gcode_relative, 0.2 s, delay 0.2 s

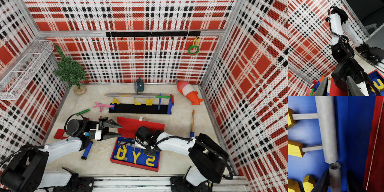R 194 -97 27, 25 7 -97, 95 -23 23, 30. L 173 50 284, -22 -97 11, -74 9 -67, 32. Camera -124 -61 882, 65 -1 -76, -1 -100 0

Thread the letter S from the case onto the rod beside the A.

T1 G91 G1 X-0.1 Y0.4 Z-0.4 A0.0 B0.0 C0.0 S30.0
T2 G91 G1 X0.0 Y0.0 Z0.0 A0.1 B-0.1 C-0.2 S32.0
